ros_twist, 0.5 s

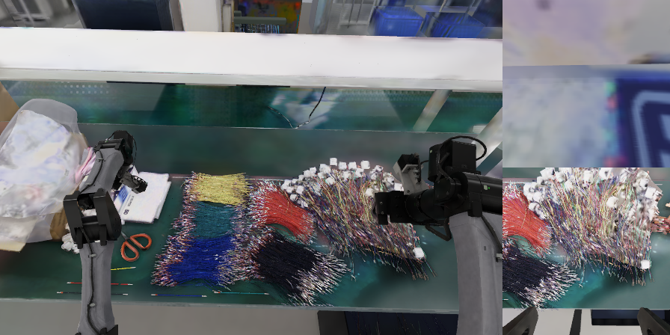R 276 -355 303, 46 -1 -89, -1 -100 1, 92. L 528 504 60, 9 58 -81, -100 9 -5, 30. Camera -70 -17 820, 68 0 -74, 2 -100 2

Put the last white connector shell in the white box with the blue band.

right_twist: {linear: {x: 0.000, y: 0.000, z: 0.000}, angular: {x: 0.00, y: 0.00, z: 0.00}}
right_gripper: {position: 0.092}
left_twist: {linear: {x: 0.000, y: 0.000, z: 0.001}, angular: {x: -0.01, y: 0.00, z: 0.00}}
left_gripper: {position: 0.045}
